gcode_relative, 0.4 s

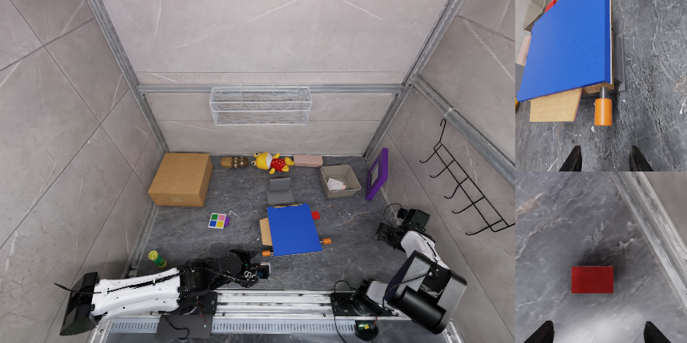R 230 -471 62, 40 -22 -89, -49 -87 0, 69. L 120 67 127, 50 -65 -58, -80 -9 -59, 36. Camera -122 54 892, 65 1 -76, 1 -100 0

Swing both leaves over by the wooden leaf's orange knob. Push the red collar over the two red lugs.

T1 G91 G1 X0.6 Y-0.1 Z-0.7 A-0.3 B0.0 C0.0 S70.1
T2 G91 G1 X0.0 Y0.0 Z0.0 A0.0 B0.0 C0.0 S36.0
